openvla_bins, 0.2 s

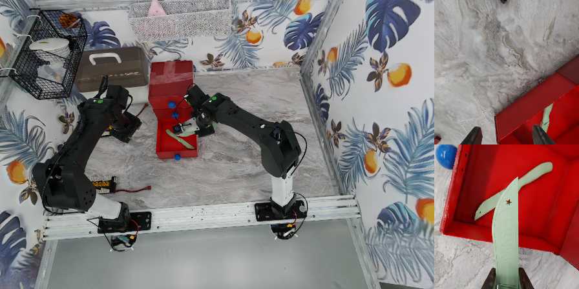R -81 -60 905, -32 26 91, -35 -93 14, 18. L -334 -45 877, -1 24 97, 51 -83 21, 48. Camera 909, -1 -45 -89

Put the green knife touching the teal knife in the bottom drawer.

93 129 128 142 115 96 0 128 128 128 128 128 128 132
